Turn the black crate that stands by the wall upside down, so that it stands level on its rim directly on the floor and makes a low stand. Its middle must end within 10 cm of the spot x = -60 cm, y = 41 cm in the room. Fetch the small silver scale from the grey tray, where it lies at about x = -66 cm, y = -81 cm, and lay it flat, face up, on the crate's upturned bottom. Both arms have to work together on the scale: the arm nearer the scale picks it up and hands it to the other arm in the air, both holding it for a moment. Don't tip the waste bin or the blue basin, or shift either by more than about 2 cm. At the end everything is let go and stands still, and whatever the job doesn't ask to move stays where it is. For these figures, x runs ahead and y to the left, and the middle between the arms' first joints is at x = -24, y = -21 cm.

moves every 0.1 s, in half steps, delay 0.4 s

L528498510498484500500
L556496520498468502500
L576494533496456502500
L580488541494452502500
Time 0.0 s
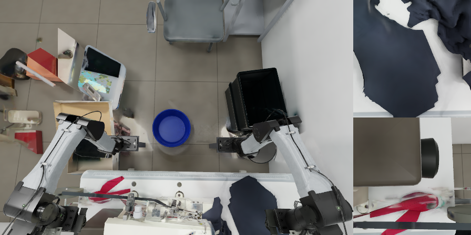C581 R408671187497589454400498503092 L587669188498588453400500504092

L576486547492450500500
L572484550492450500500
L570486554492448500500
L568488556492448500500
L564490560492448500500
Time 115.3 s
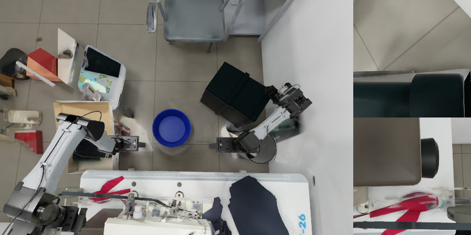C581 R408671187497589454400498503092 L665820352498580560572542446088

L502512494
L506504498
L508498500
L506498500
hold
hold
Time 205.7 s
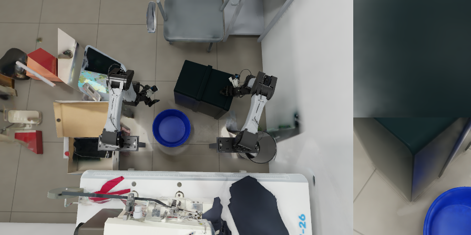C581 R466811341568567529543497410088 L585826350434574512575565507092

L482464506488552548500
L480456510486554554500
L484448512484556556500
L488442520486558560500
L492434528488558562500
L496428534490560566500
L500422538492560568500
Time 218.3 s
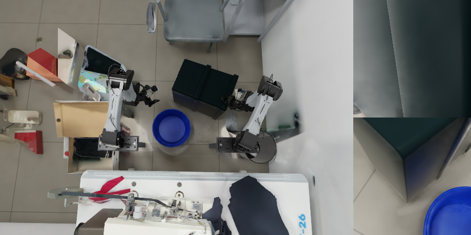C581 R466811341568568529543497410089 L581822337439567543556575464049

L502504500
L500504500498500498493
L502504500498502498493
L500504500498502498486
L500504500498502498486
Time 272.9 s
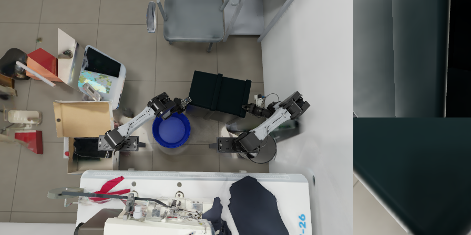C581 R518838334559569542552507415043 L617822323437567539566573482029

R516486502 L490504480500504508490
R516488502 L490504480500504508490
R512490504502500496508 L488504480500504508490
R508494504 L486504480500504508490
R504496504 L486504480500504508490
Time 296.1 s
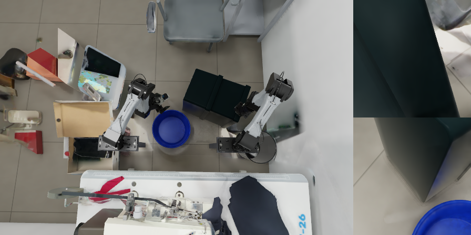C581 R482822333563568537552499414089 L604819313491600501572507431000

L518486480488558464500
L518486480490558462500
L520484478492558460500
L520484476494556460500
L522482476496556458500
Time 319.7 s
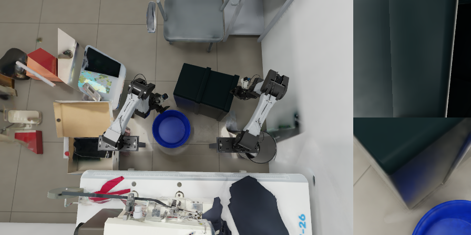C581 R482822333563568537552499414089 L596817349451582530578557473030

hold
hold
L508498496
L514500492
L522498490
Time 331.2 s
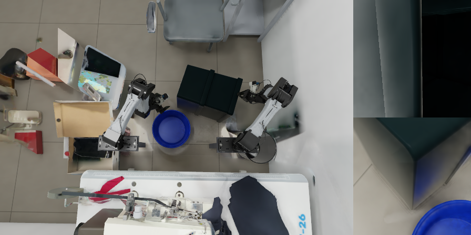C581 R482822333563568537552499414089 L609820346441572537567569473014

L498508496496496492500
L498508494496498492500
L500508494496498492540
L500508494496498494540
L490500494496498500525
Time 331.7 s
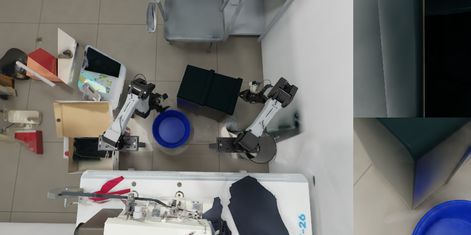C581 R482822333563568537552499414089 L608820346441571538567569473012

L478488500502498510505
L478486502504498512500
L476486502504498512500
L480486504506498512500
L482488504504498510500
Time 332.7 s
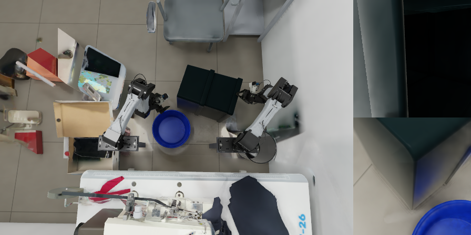C581 R482822333563568537552499414089 L609822344444575535570565472054

L492500456472500452491
L494506450470502450490
L500506448468504448492
R506514510500510498500 L506504450470504446490
R514528520500520498500 L510502454470506444491
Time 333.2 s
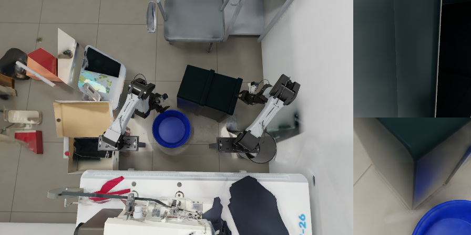C581 R482822333563568537552499414089 L606816340452582530578556472045

R520536526504530496500 L512500454472506442490
R520538524506534494500 L512498456474508440491
R520540518506538492500 L514496456474508440490
R522538516506540492500 L514494456474508440491
R524536516508540490500 L516492458478508438491
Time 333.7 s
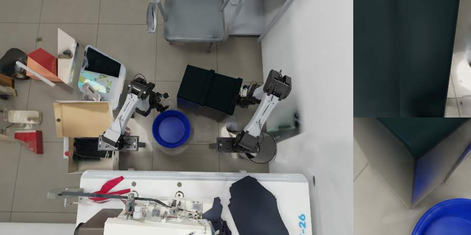C581 R483825335565569533548497412089 L599816329476596513592527470028

R528534516510540490500 L518490460480508438493
R530534512508538490500 L516488462482508438494
R532534508508536490500 L516488460482508438495
R538528502508530490500 L520492468498554448495
R540522494508524492500 L528496482516588458500
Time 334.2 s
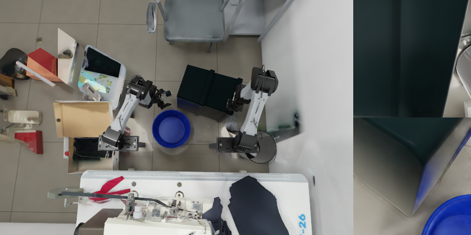C581 R487834341572567519529496404089 L594816318506600495596492473010

R530516488504516494500 L532502492524588468500
R532514480500512494500 L530504496526588474500
R530512478498508496500 L526506494524580478505
R528512478498506496500 L524506494522576478500
R526510478 L522506494518568480500
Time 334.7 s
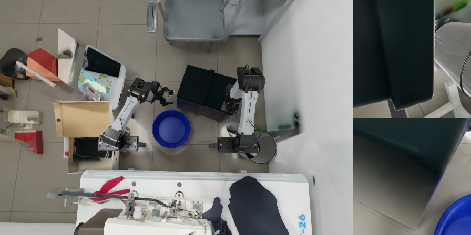C581 R492840344576565510514499401089 L591814313529595486587468462000

R522510484 L522506494516560482500
R514508488 L522506496526586480500
R508506492 L522508494534614478500
R506506494 L522508496542636476500
R506506494 L522506496546648476500
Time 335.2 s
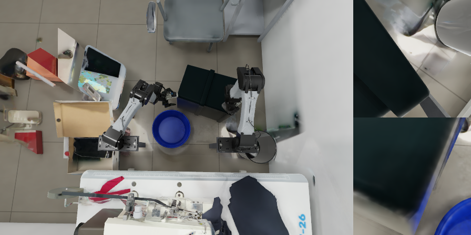C581 R498842342577563507508500400089 L592814314529594485555470422000

R506506494 L520512496534612480500
R506506494 L520518494520572484500
R504504494 L518520494510540486500
R502502496 L520520494504522488500
L520518490502514490500
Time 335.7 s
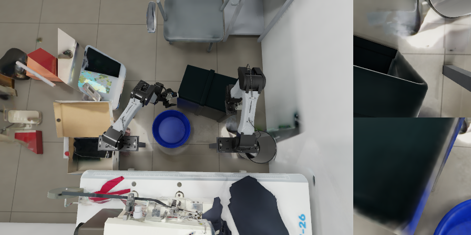C581 R499842342577563506508500400089 L592814314527595485493486401000

L520514492502510490500
L520514490500508490500
L520512488498508492500
L520512486498506492500
L518508490498506492500
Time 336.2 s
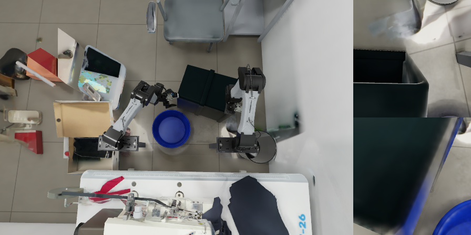C581 R499843341578563506508499400089 L592815315527595485472493404000

L514504496500504492500
L510502500500502494500
L506500500
hold
hold
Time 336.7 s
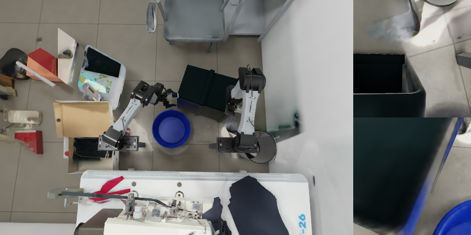C581 R499843341578563506508499400089 L594817313528595484470493405000

hold
hold
R504500496 L498508502504498498500
R508500494 L496518506506498496500
R514500492500502500500 L500518500504500494500
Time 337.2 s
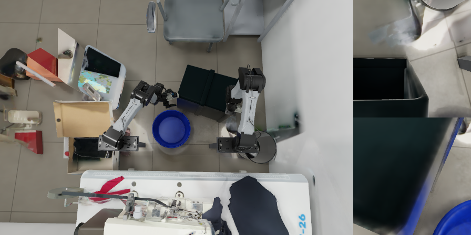C581 R499843341578563506508499400089 L595817314530594484468494405000

R516498492 L506516496502500494500
R516492496500502500500 L508512496502500494500
R516486502502502498500 L510516492500500492500
R518480506502502496500 L510518490500500494500
R522474506504504496500 L512520490498502494500
R524468506504504494500 L512518494
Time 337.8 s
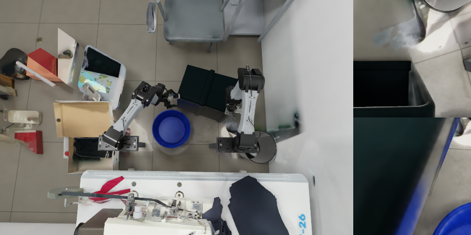C581 R502842339578562505506499400089 L596819314533594487468498405000

R526464508504506494500 L510518498502502498500
R530460506504506494500 L508518496502502498500
R534458508504508492500 L506520494
R534456508504508492500 L504520492
R536452508504508492500 L500520492
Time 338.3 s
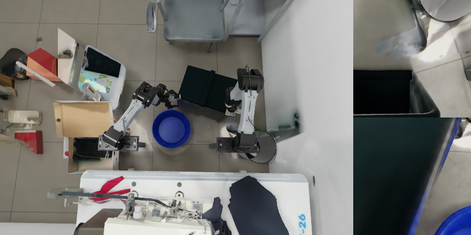C581 R503842339579561505506500400089 L598820313538591486468499405000

R538450508504508492500 L500520492
R540448508504508492500 L498520490500502506500
R542448508504510492500 L490516492500500508500
R546444504504512490500 L486512498500496508500
R550442504506512488500 L486510498500496508500
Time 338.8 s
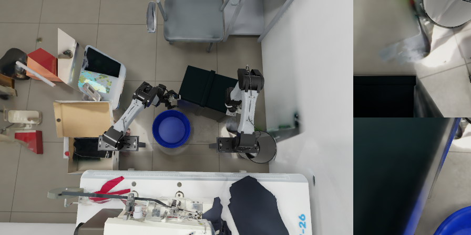C581 R503842338579561505506500400089 L601820313542590487467502406000

R552440504506514488500 L486510500500496508500
R554438504506514488500 L486510498500496510500
R554436504506516486500 L488510498502496510500
R556434504506516486500 L488510498502496510500
R558432502506516484500 L486508496500494510500
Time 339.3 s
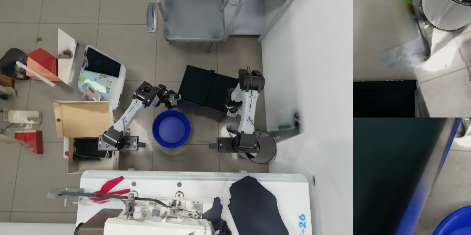C581 R503841338578563507509500400089 L603821312543589486466502406000

R560432502506516484500 L486508494498494510500
R562430502506518484500 L488508494498494510500
R564428502506518484500 L488508492500494510500
R566426502508520484500 L490506492500492510500
R568426502508520482500 L490506492498492510500
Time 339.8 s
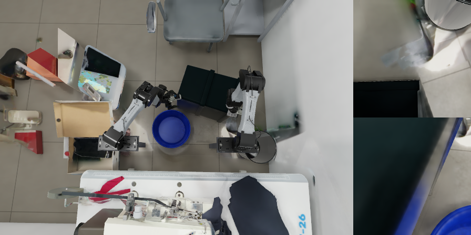C581 R503841338577564508511499401089 L603822313544589488465504406000

R568424504508520482500 L490506492498492512500
R570422504508520482500 L490506492498494512500
R570422504510520482500 L490506492500494512500
R572420506510520480500 L490506492500494510500
R572420508510520480500 L488506492498492510500
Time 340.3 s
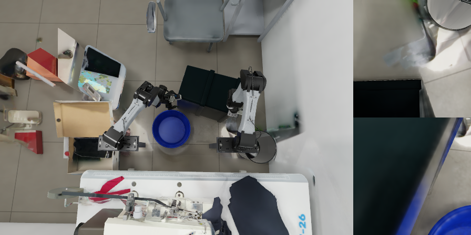C581 R503840337576564508512498401089 L604822313543590490466506406000

R574418511510520480500 L488506490498492510500
R574416511510520480500 L490504490498492510500
R576414511512520480500 L492504488498492512500
R578412511512520480500 L492506488498492512500
R578410513512520480500 L492504488498492512500
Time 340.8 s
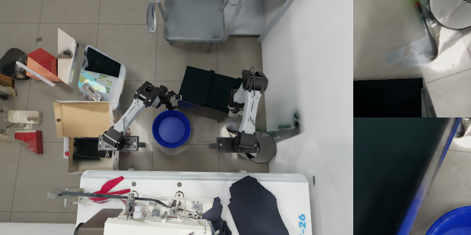C581 R504840336576565507512497401089 L606822313542590492466507406000

R580408515512520480500 L492504488500492510500
R580406517512520480500 L492504488498492512500
R582406519514520478500 L494504488498492512500
R582404521514520478500 L494504488498492512500
R582404521514518478500 L494504488498492512500
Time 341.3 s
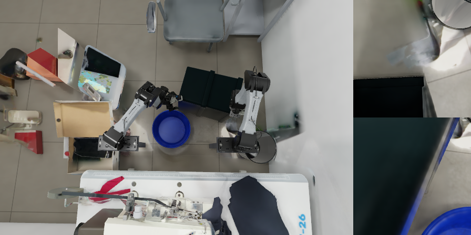C581 R505839334576565507512496401089 L607822313541591494467508406000

R582402521514518478500 L494504488498492512500
R582402523516518478500 L494504488498492512500
R582402525516518478500 L494502488498492512500
R582402525516518478500 L494502488496492512500
R584400527516518478500 L494502490498492512500
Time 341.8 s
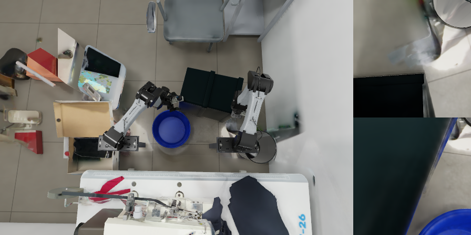C581 R506838333576565506512495401089 L609822313539592495467509406000

R584400527516518478500 L494502492498492510500
R584398527516518478500 L494500492498490510500
R584398529518518478500 L494500492500490510500
R584398529518518478500 L496500492500492510500
R586398529518518478500 L496500492498492512500
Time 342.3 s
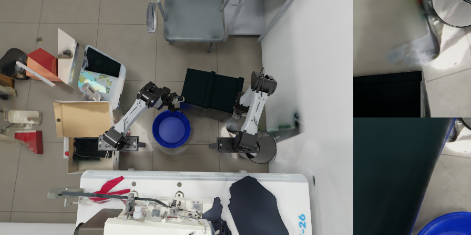C581 R508837332576565505512494401089 L611823312537593495467508406000

R584398529518516478500 L496500492498492510500
R584398529518516478500 L496500494500492510500
R584398529518516478500 L496500496500492510500
R584398529518516478500 L496500496500492510500
R584398529518516478500 L496500496500492510500
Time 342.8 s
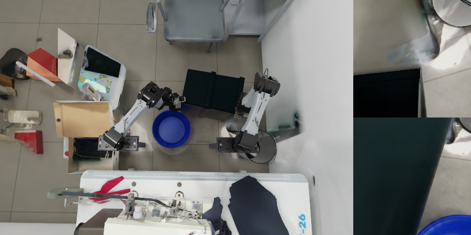C581 R510835331576565505511494401089 L613823310534594496467508406000

R584398531518516478500 L498500498502490510500
R584396531518516478500 L498500498502490510500
R584396531518514478500 L498500496500492510500
R584396531518514478500 L496500494500492510500
R582398531516514478500 L496500496502492510500
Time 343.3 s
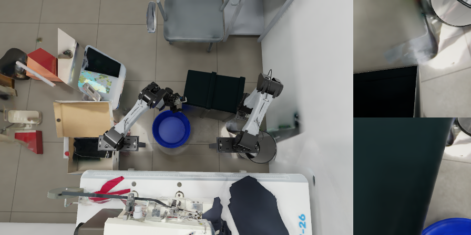C581 R512833330576565504511493401089 L615823310532595496467507406000

R582398531518514478500 L498500498502492510500
R582396531518514478500 L498498496500492510500
R584396531518514478500 L498498496500492508500
R584396531518514478500 L498498498500490508500
R580400533518514478500 L496498500502492508500
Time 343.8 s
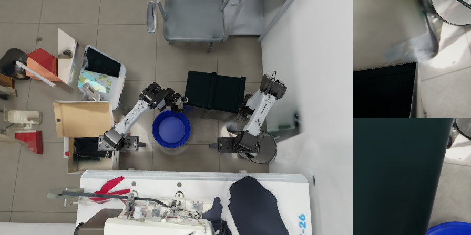C581 R514832329576565504511493401089 L617824309529596497467507406000

R576402535518514480500 L494498502502492506500
R572404534518514480500 L492498504502492506500
R572406534518514480500 L490498504502492504500
R570406534518514480500 L490498504500494504500
R566412534518512480500 L490498502500494504500
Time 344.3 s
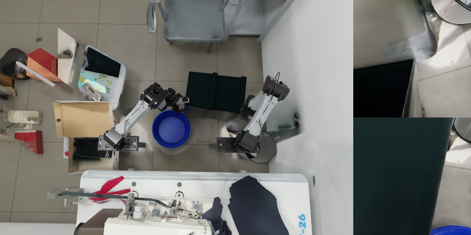C581 R516830328577564504511493401089 L618824308527596497467506406000

R560418532516512482500 L492498502500494504500
R552430528514510486500 L494496500
R542440526512508488500 L496496502
R524464520508504492500 L498496504
R486508512500494504500 L502496506
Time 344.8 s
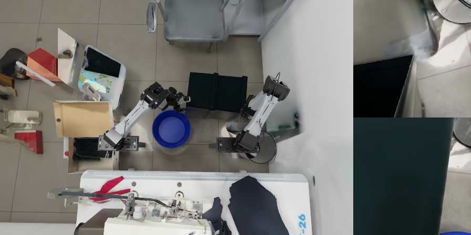C581 R519826329579562504509494401089 L618824308526597498468506405000

R466534504496490510500 L504496506
R466536504494490510500 L504496504
R468534502494490510500 L504496504
R472532498496492510500 L504496506
R478530492496494508500 L504496506
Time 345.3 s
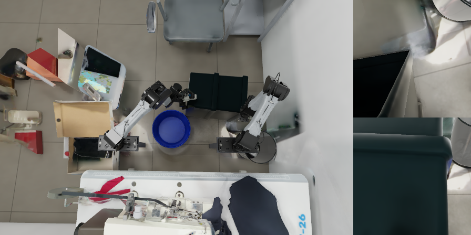C581 R530813332585552501499503400089 L617824307525597498470505405000

R486526488496496506500 L504496506
R490518490 L502496504
R496508494 L502498504
hold
R504496500
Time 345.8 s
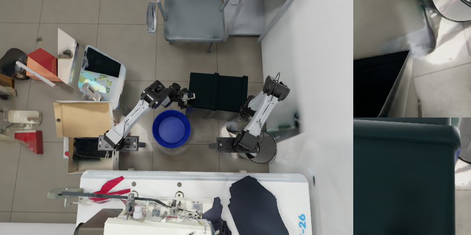C581 R527816333583555504503502400089 L617824307525597498470505405000

R504496500
R504496500
R504496500
R504496500
R502496500
R502496500
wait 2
R480494502498492504500 L500470498
R458490504498482508500 L500440494
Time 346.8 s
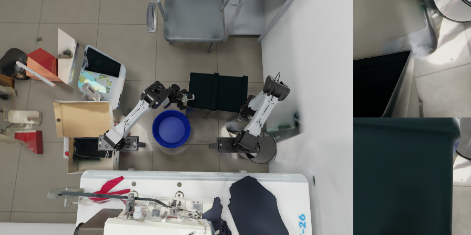C581 R526818332582557504504501400089 L617824308525597498470506405000

R448484510498476510500 L502422496
R444470532502472508500 L504448504490458498500
R442458546506470506500 L502478502478416500500
R462460548508478502500 L498498494476420500500
R456474538506484502500 L496502490470404502500
R448484530508488500500 L498502494466388500500
R460482528508490500500 L500502494472406500500
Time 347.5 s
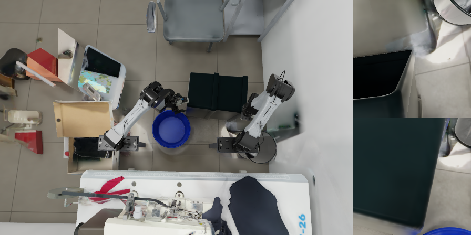C581 R515822326577563507513495401089 L617813308525597499473506404000

R456490524508494498500 L500502496470396500500
R448498516508500498500 L500502496466384500500
R456500512508502498500 L500502496472404500500
R446510500506504500500 L500502496470396500500
R438522486504506498500 L500502496466384500500
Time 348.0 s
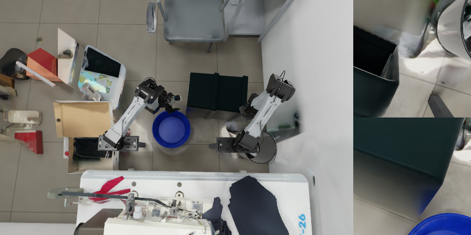C581 R502821329574566517526496403089 L617813307525597498536489407000

R448522480502508500500 L500502496472404500500
R442526480502508500500 L502502514488434514514
R440524480502508498500 L506504534500462528510
R452518484502508498500 L508502542508478526505
R472510486502508498500 L514498570520484528509
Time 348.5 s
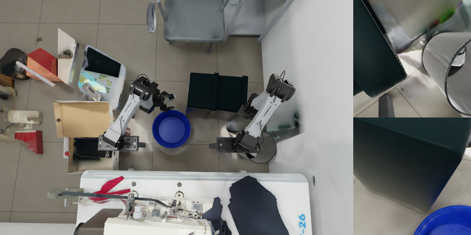C581 R491822332573565521529499404089 L617813307526597498583477450000

R496500490504510496500 L507498574522486536509
R502500490502508496500 L507500580524488544515
R502500490500508498500 L509500588528488546510
R502502492500506498500 L505500590528488548515
R502502492 L501504584528488550511
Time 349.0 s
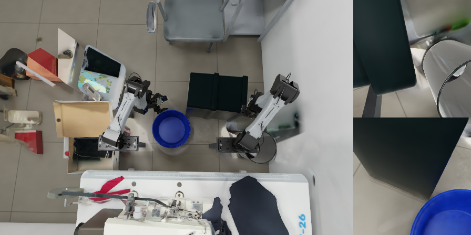C581 R482826331573565522530499405089 L618813308515599498594485469014

R500502494 L493512574526488552515
R500502494 L484520564524488554511
L480524562524488554515
L484524566526490554510
L486524570528490552514
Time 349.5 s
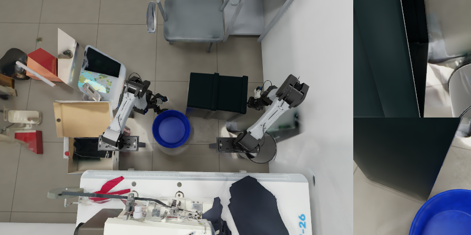C581 R482826329574564520526499404089 L624811325485598509595517473040

L484526566528492550510
L482524548526494538505
L476530534522496528500
L470534522516498524500
L468538516512500520500
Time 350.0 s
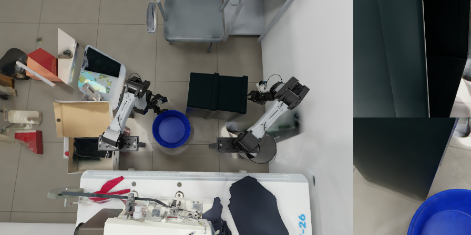C581 R482826329574564519525499403089 L624813336456589514587546480062

L466538510510500518500
L468534506508500518500
L470530506506500516495
L470530506506500512495
L468530506504498510495
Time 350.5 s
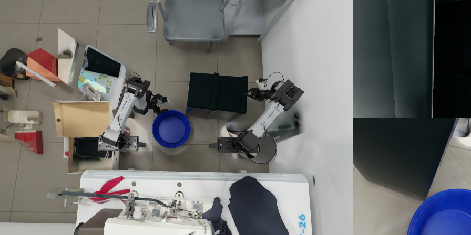C581 R482826328574564519525499403089 L624817344443580521579560487066

L468532508504498510500
L468528506504500510493
L468524500502500510493
L470520498502500510493
L470520496502500510493
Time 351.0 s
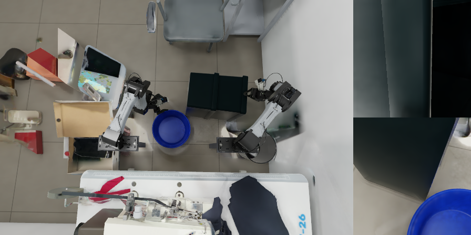C581 R482826328574564519525499403089 L623819345441578522577562487062

L470520496502500510493
L470520496500500510493
L474518496500500510493
L486512500502502506493
L498502504502502502493
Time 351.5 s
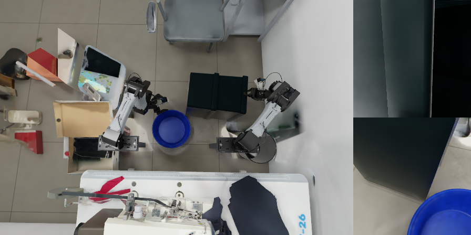C581 R482826328574564519525499403089 L622820346441577522577563488049

L500500500500500500493
L500502500500500500493
L502504498498500498493
L504504498498500498493
L504504498498500498495
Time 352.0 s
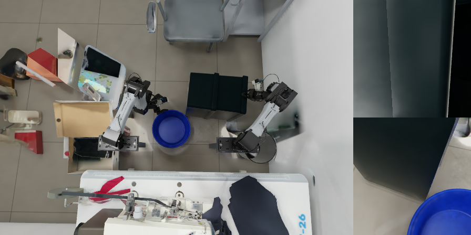C581 R482826328574564519525499403089 L619822345437574523574566489037

L504504498498500496495
L506506498498500496506
L504506496
L506506498
L506506498
